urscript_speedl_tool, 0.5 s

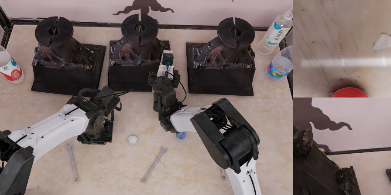R 77 772 512, 8 11 99, 99 5 -9, 8. L -139 844 253, 0 100 1, 100 0 -3, 4. Camera 873, 2 90 43, 100 -2 0

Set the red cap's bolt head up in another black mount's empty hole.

speedl(in_tool([-0.011, -0.003, 0.002, 0.00, 0.00, 0.00]), a=5) # right
rq_move(255) # right
speedl(in_tool([0.000, 0.000, 0.000, 0.00, 0.00, 0.00]), a=5) # left
rq_move(255) # left
